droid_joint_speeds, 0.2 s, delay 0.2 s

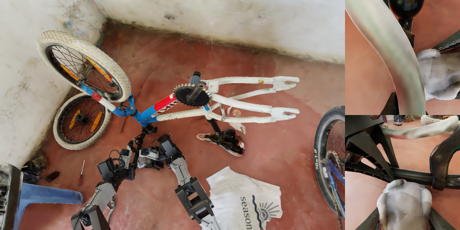R joints 36 155 116 -2 -57 -32, 414 264 16, -16 92 -35, 99 15 -7, 61. L joints 25 101 51 -8 20 26, 382 325 28, 59 -10 -80, -12 -99 4, 23. Camera 143 -203 1128, 41 28 -87, 12 -96 -25

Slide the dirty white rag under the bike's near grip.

[0.00, 0.00, -0.01, 0.01, 0.00, 0.00, 0.37, -0.04, -0.15, -0.08, 0.27, 0.01, -0.05, 1.00]
